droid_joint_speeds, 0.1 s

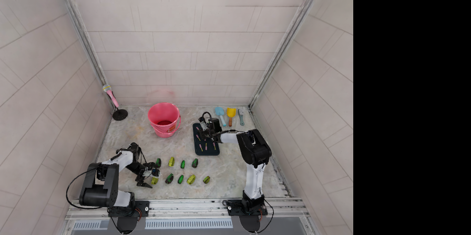R joints 18 118 65 10 -12 -10, 478 -116 23, 62 41 -67, -55 84 1, 28. L joints -3 82 33 -54 39 107, 139 191 36, -21 -61 -76, 95 -30 -2, 87. Camera -127 66 892, 65 -1 -76, -1 -100 0

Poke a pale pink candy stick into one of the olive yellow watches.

[0.00, 0.02, 0.00, 0.03, 0.00, 0.00, 0.71, -0.01, 0.04, -0.01, 0.01, 0.00, 0.00, 0.07]
